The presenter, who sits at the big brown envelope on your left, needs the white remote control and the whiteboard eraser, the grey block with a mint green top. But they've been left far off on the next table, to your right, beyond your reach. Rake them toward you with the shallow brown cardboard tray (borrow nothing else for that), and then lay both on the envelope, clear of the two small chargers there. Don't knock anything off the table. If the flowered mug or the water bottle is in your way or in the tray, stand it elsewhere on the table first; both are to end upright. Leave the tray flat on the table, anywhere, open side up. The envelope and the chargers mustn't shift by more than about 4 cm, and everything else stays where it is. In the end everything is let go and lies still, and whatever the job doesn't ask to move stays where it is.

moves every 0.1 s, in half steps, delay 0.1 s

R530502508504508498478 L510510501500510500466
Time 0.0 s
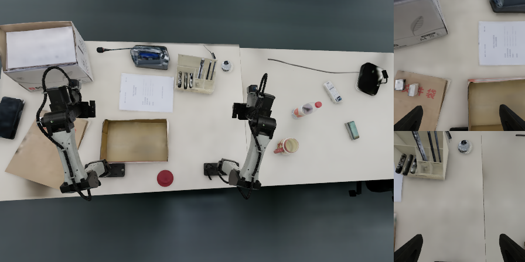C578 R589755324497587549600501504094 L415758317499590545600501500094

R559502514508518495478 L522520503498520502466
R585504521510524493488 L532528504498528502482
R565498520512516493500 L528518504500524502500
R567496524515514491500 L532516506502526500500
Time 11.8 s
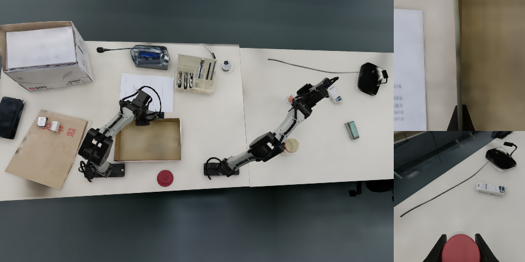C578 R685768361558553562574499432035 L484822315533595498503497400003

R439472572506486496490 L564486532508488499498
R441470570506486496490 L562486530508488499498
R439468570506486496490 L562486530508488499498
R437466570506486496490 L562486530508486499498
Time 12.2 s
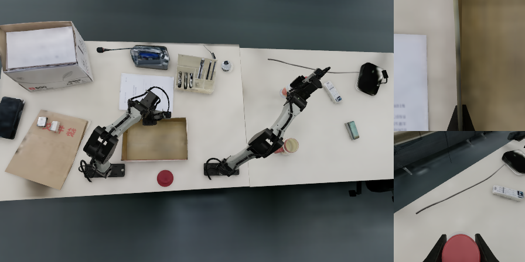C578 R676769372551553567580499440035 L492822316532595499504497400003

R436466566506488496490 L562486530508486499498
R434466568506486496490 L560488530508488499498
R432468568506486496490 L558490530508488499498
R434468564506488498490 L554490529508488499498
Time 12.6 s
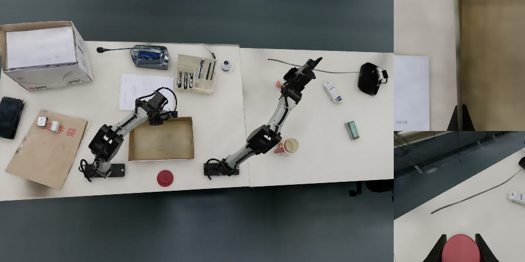C578 R665768382545552572585499448035 L500822317532595499505497400003

R432474564506488498490 L550492527508488499498
R432476564506486498490 L547494525508490499498
R438480556506488498490 L541496525506490496498
R440490554506490498490 L535496524506490496498
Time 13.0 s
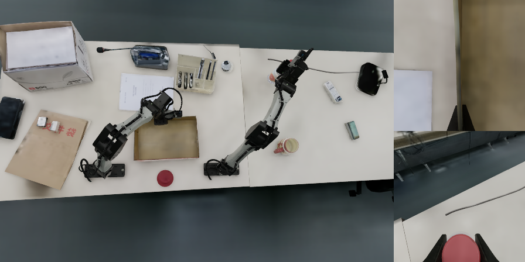C578 R655769393538552576589499455035 L505822317532595500507498400003

R445496551504490498490 L531498524508492499498
R457492541506494498490 L529498522508492499498
R470494534508496497490 L525498522508492499498
R479496523510498497490 L523498521508494499498
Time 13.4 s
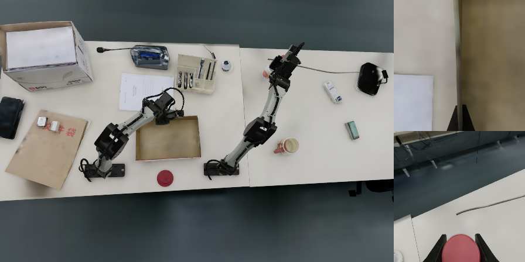C578 R648774398534555577592499460035 L506822317532595500508497400003

R485496521510500497490 L521498521508494499498
R489504517510500497490 L521498521508494497498
R489504515510500497490 L521498521508494497498
R489502515510500497490 L519498519506494496498
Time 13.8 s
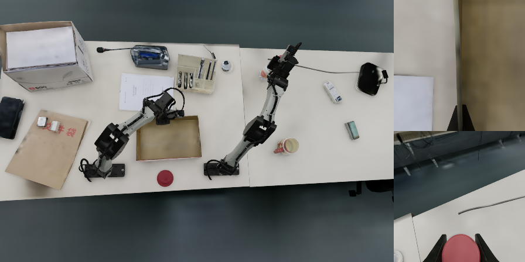C578 R648777399533555577592499461035 L507822318532595500508498400003

R491498513510500497490 L515498519506494496498
R491488515512500495490 L511498517506496496498
R491490515512500495490 L507498512506498498498
R491492513510500495490 L505498512506498498498
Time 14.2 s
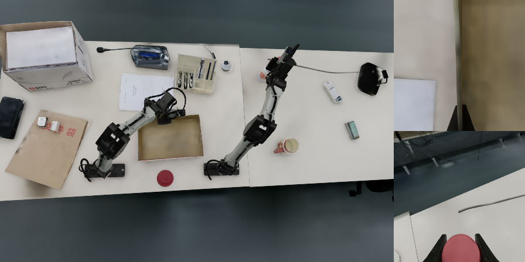C578 R648780399533554577592499461035 L508822318532595501510498400003

R489494511510500497490 L505498512506498498498
R489494509508500497490 L505498512
R488494507 L505498512
R486494505 L503498512
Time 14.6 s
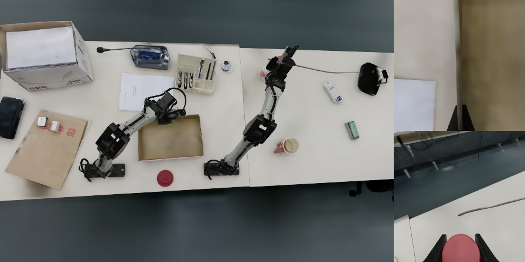C578 R648780400534551579592499461035 L508822319532595501510498401003

R486494503 L503498512
R486494503 L503498510
R486494503 L503498512
R486494501 L503498510
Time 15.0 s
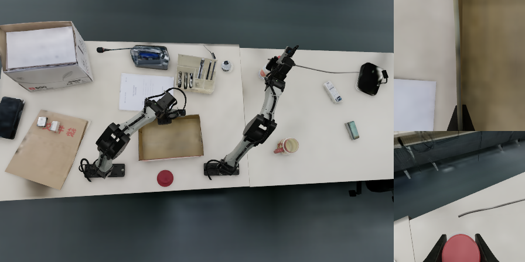C578 R648780401534550579592499461035 L508822319532595502510498401003

R488494499 L503498510
R490494497 L503498510
R494496496 L503498510
R494496496 L503498510
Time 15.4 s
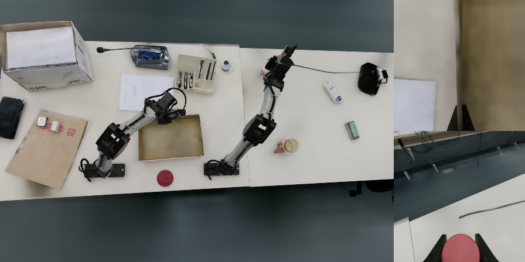C578 R647780401535549580592498461035 L508822319532595502510498401003

R494496496 L503498510
R496496496 L503498510
R498496496 L503498510
R498496496 L503498510
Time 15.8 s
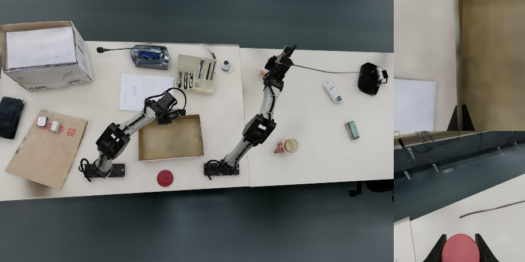C578 R647780401535549580592498461035 L508822319532595502510498401003

R500496496 L503498510
R500496496 L503498510
R500496498 L503498510
R500496498 L503498510
R502496500 L503498510
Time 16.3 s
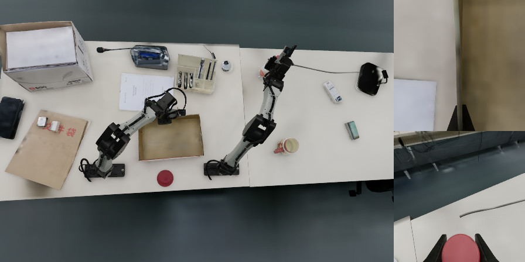C578 R646780401535550579592499461035 L508822319532595502510498401003

R502496500 L503498510
R502496500 L503498510
L503498510
R502496500 L501498510
R502496502 L501498510
R502496502500500500538 L503498510504500498540
R502496502500500500538 L503498510504500498540
R502494502500500500532 L498496502500502498540
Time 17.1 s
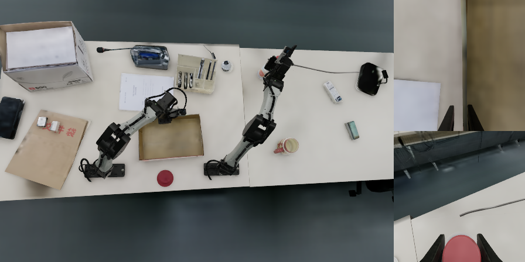C578 R646781400534552578592499461070 L510823322533594507512503401041

R504486506 L493492488494502500520
R503482508506500498500 L491492483494504502512
R505486508506500498500 L491492483494504502500
R504490506 L491492485494504502500
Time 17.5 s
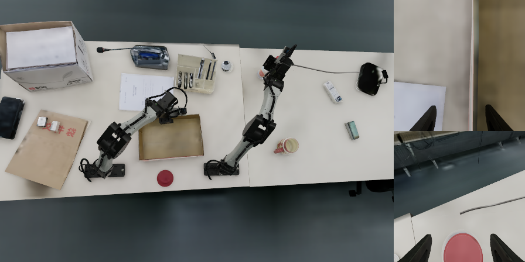C578 R646780400534552578592499461072 L510823322533594507512504401061

R504496504 L493490488494502500500
R504498504 L495490490
R497458482 L496444494
R492420461502504500500 L494400498500500496500
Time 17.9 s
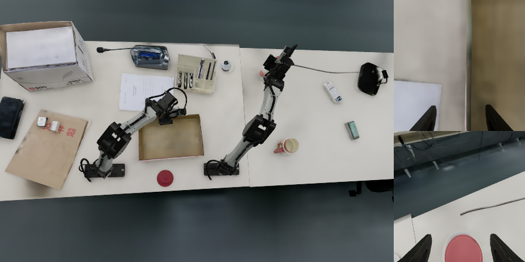C578 R646780400534552579592499461072 L509823320531595504511500401061

R492408435498508502500 L482384505504492494500
R495406414494510504500 L465388508506486494500
R500426406490514505500 L448416505502480496500
R514472399481518509472 L435446508500472498534
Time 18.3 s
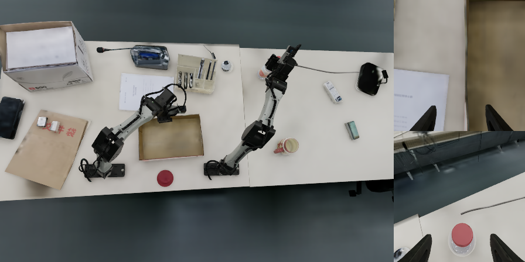C578 R643763392534550580592501460072 L506806322535593508514503401061

R529516392475522510472 L429462510500466498534
R535542392471522512485 L427472507500466496518
R539558390469524512500 L424478505500464498500
R539560390469524512500 L424482505502462498500
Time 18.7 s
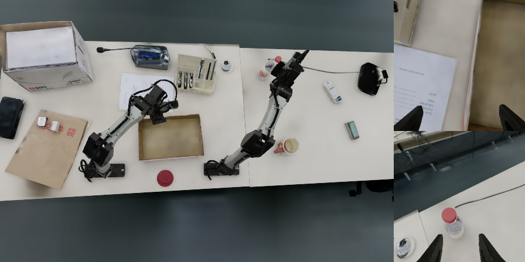C578 R647761380538556574588503453044 L496800323536593513527503404094

R539556392471524512500 L426482505502462498500
R539554390471526510500 L423482507504462496500
R541554390471526510500 L423480511506462496500
R537554392471524510500 L425482509508462497500
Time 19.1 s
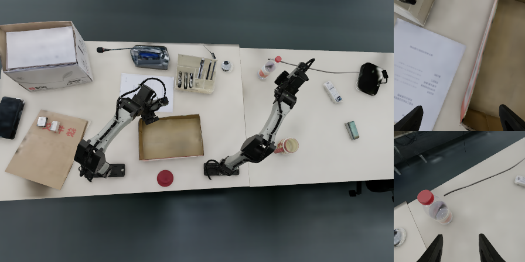C578 R653765367541563566584503445044 L485796323535592519542502409094

R537556390471524510500 L427482511508462497500
R535558388471524510500 L429482512510462497500
R533558390471524510500 L429482516510462497500
R531558388471524510500 L429484514510460497500
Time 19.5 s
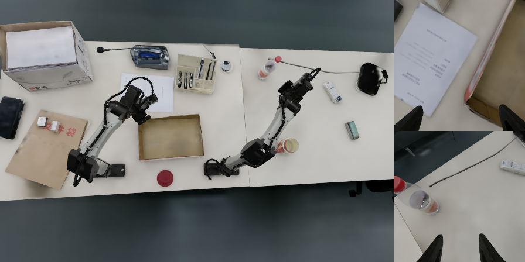C578 R659769354544569557578502437044 L475792323534590527556503417094

R529558386471524510500 L427482513510460495500
R527558387469522510500 L429484512510462497500
R525554385469522510500 L429484514512462497500
R523554385469522510500 L429484512512462497500
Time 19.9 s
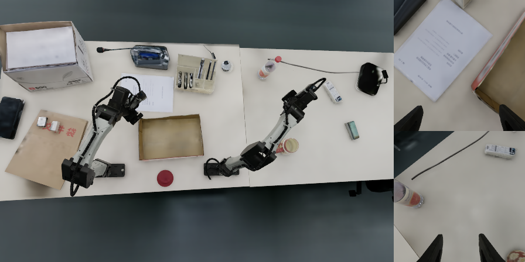C578 R665773342547575547571501429044 L464787324532588535569504428094

R519554383469520510500 L429488510510462497500
R517554383469520510500 L429486512510460495500
R518552381469520510500 L429486510510460495500
R515552385469518510500 L431488508510462497500
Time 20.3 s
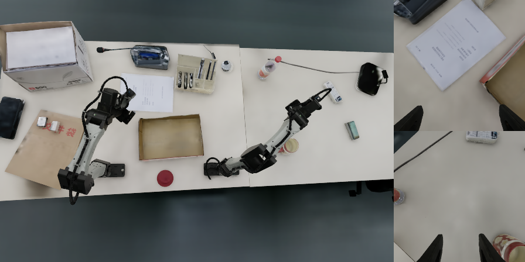C578 R671777328548579537563499422044 L454784324528586543580504440094

R515550383467518512500 L429488508510462497500
R511552382467516512500 L429488508510462497500
R509550384467516512500 L430490506510462497500
R507554382467516514500 L430490504510462497500
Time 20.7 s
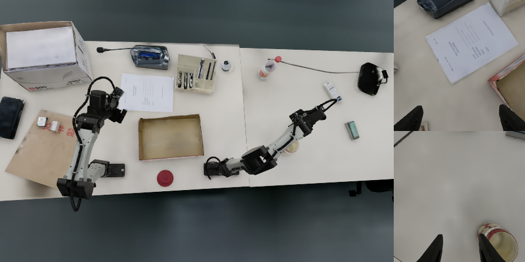C578 R676780315549583527555495416044 L444781324523583550589503454094

R505554382467516514500 L430490504510462497500
R503556384469516516500 L432490504510462497500
R501564386469516518500 L436492504510464497500
R501570388469516518500 L438492502510466497500
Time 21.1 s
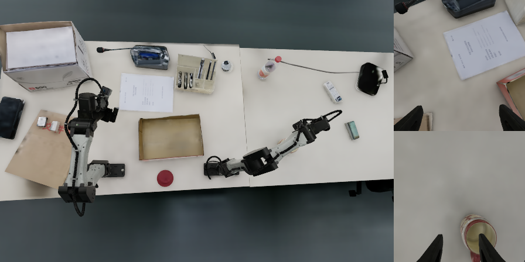C578 R681783301549585517546491412044 L434778323517581557595502469094

R499576394469516520500 L442492504510468497500
R494582405469514522500 L454494505508474499500
R491584421471512522500 L468498506508480499500
R486590433470508524500 L476502506506484498500
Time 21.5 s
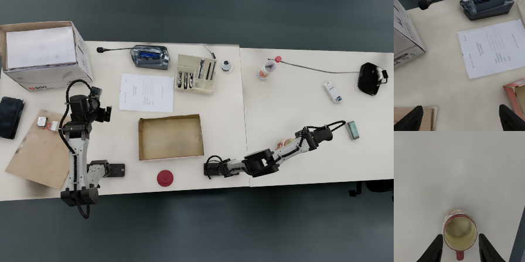C578 R684786290549587509539487409044 L428776323511579560598502479094

R484588439472508524500 L478502507506486498500
R486580443475506520500 L479500509506486500500
R485570447477506519500 L481500509506488500500
R485566453479504517500 L483500509506490500500
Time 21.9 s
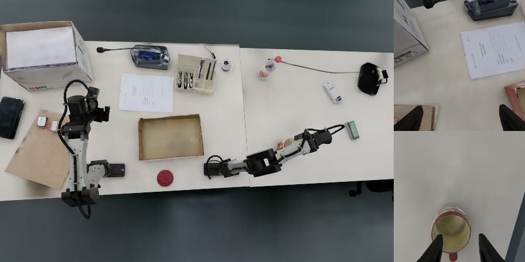C578 R684792285545589503536485408044 L426776323510579560598501482094

R489566457479504517500 L485500509506490500500
R489566459481504517500 L485500509506490500500
R489566459481504517500 L487500509506490500500
R488564461481504515500 L487502509506492500500
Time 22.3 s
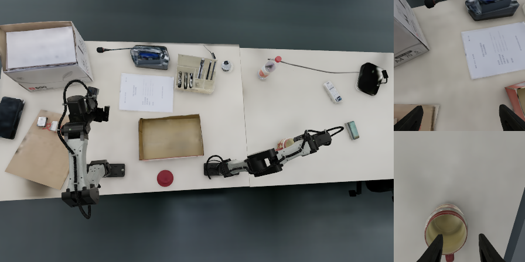C578 R684794284543590501535485408044 L426776323510579560598501483094

R486558463481502515500 L489500509506492500500
R486554467481502513500 L489500509506494502500
R486550469483502513500 L494496508506496502500
R486550469483502513500 L496498504
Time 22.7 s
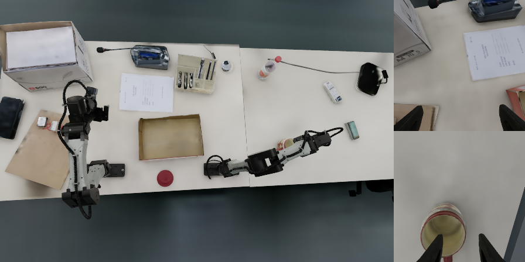C578 R685796283543590500534484407044 L425776324508578562599501486094

R486548469483500513500
R484550469483500513500
R486542473485500513500
R491526483490500507500
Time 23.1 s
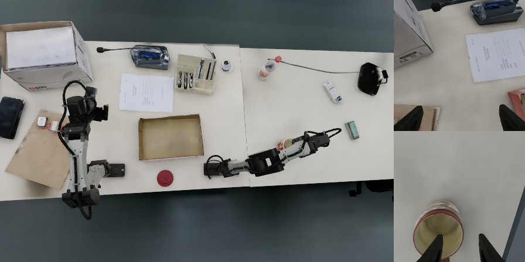C578 R683801280539592495535481408044 L424776324507577563599502487094

R495508492494500504500
R494500496
R494500498
R494500500
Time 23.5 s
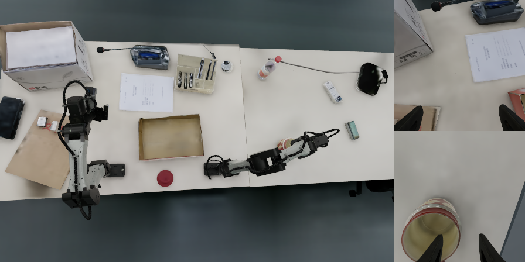C578 R683802279538592493535479409044 L424776324507577563599502487094

R494500500
R494500500
R494500500
R496500500
R496500502
hold
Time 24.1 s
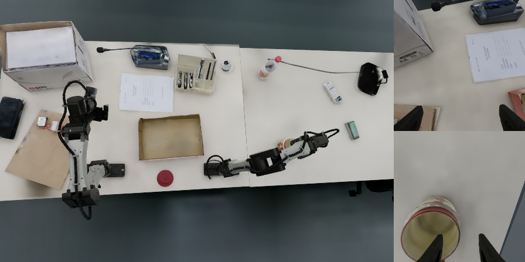C578 R683802279538592493535479409044 L424776324507577563599502487094

hold
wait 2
R500504500
R498512498
R496528494
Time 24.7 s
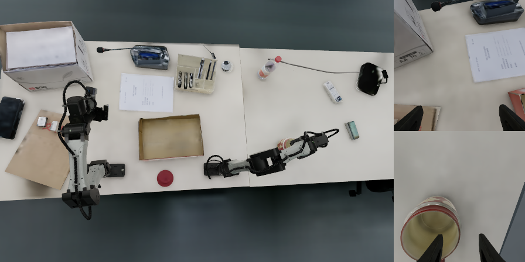C578 R682803278537593492535479409044 L424776324507577563599502487094

R499538492
R508530495504500494500
R518520499505500490500
R524512504507500488500
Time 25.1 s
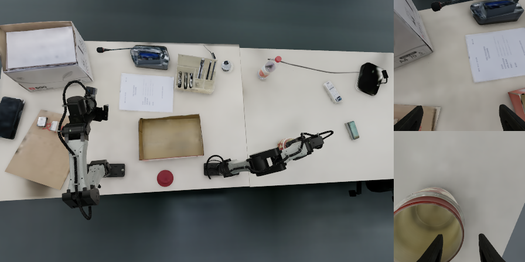C578 R679810276533594491535479409044 L424776324507577563599502487094

R522514505507498488500
R520514505505498490500
R518514505505498490500
R516510505504498492500
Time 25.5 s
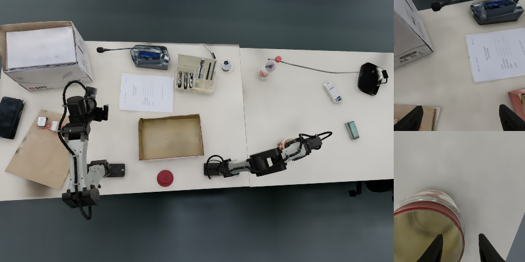C578 R680812277535593491535478409044 L424776324507577563599502487094

R514514505504498494500
R510518503
R510516503
R508514503
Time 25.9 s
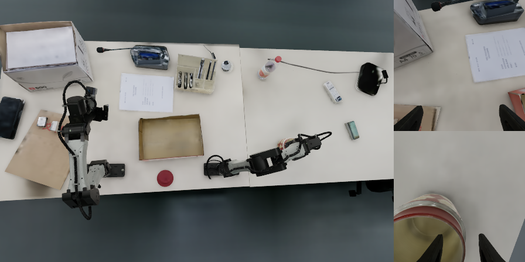C578 R681813277537592492535478409044 L424776324507577563599502487094

R506514502
R506514502
R506514502
R504512502
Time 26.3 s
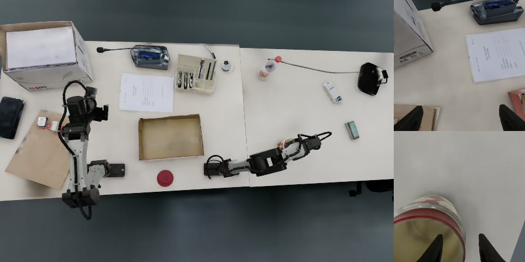C578 R682813277538592492534478409044 L424776324507577563599502487094

R500508500
R498506500
R498504502
hold
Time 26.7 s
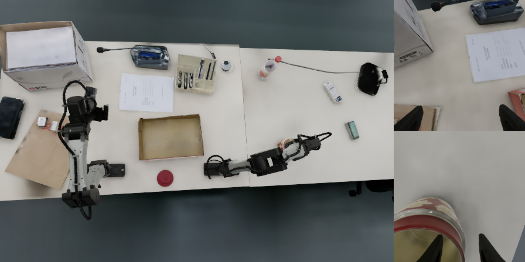C578 R682814277538592492535478409044 L424776324507577563599502487094

hold
hold
hold
R498500502500500500460
R498500502500500500460
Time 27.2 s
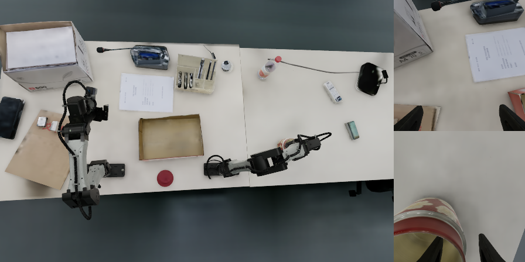C578 R682814277538592493535479409022 L424776324507577563599502487094

R498500500500502500479
R498500504502502500491
R498500504502502500491
R498500504502502500491
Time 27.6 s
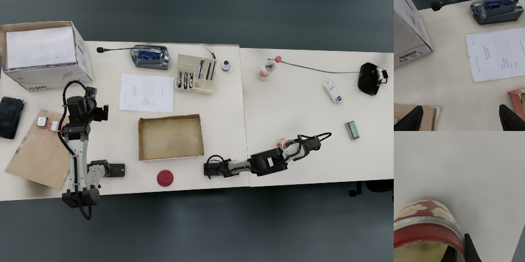C578 R682814276538592492535478409010 L424776324507577563599502487094

R498486504
R498474502
R493448510
R491420517502500500491
R479400541502498498491
R478382569505494490491
R469392586505492486491
